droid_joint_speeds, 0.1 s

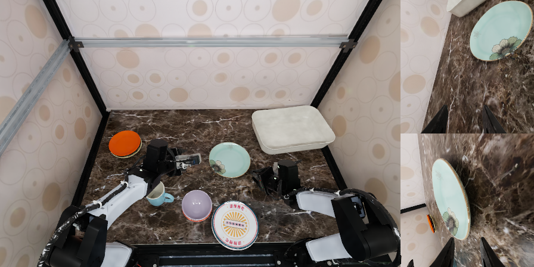R joints 13 84 23 21 -21 73, 325 -176 55, 64 49 -59, -47 -37 -80, 31. L joints -22 79 44 1 16 63, 354 111 164, 64 -56 -52, -71 -19 -67, 40. Camera -116 67 894, 62 -2 -78, -2 -100 1

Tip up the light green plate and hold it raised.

[-0.01, 0.00, -0.02, 0.02, -0.02, 0.01, 0.68, -0.25, 0.38, 0.22, -0.06, -0.01, 0.38, 0.57]
